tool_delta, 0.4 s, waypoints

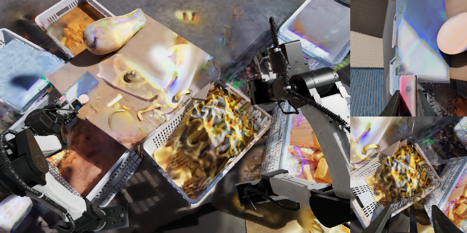R 236 596 334, -9 89 45, 98 1 19, 54. L -514 803 410, -22 36 91, 37 89 -27, 24. Camera 1227, -3 92 39, 100 3 0

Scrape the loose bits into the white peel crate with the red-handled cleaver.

R500500500501500500501 L535544445491502502476
